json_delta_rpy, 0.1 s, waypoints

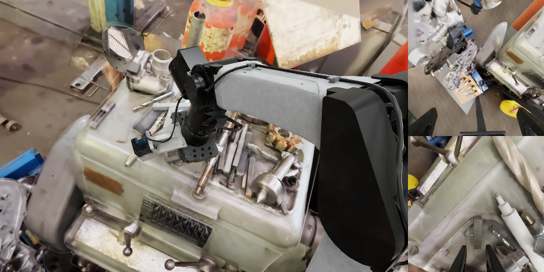R 361 -154 42, 12 8 -99, 99 7 13, 24. L 270 270 304, 46 -2 -89, -1 -100 2, 94. Camera 68 -11 558, 51 -31 -80, -29 -94 18

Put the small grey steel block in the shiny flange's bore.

{"right": {"position": {"x": 0.8, "y": 1.2, "z": -14.5}, "rotation": {"roll": -1.1, "pitch": 1.5, "yaw": -0.6}}, "left": {"position": {"x": -0.1, "y": -0.1, "z": 0.1}}}
